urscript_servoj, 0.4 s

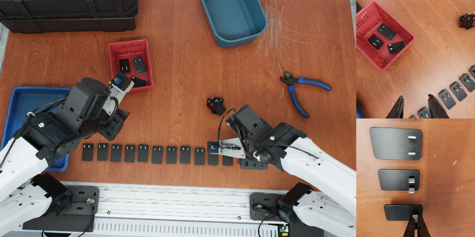R joints 42 69 34 -49 5 -49, 149 -190 38, 13 1 -99, 99 1 13, 5. L joints -35 58 40 -37 0 0, 219 144 131, 46 -33 -82, -58 -82 0, 30. Camera 8 4 855, 26 -1 -96, 4 -100 2
servoj([0.7285, 1.2088, 0.5911, -0.8467, 0.0906, -0.8619]) # right
rq_move(242) # right
servoj([-0.6163, 1.0105, 0.6901, -0.6379, -0.0054, -0.0011]) # left
rq_move(173) # left

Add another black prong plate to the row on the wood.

servoj([0.7271, 1.2235, 0.5664, -0.8182, 0.0681, -0.8507]) # right
rq_move(255) # right
rq_move(172) # left
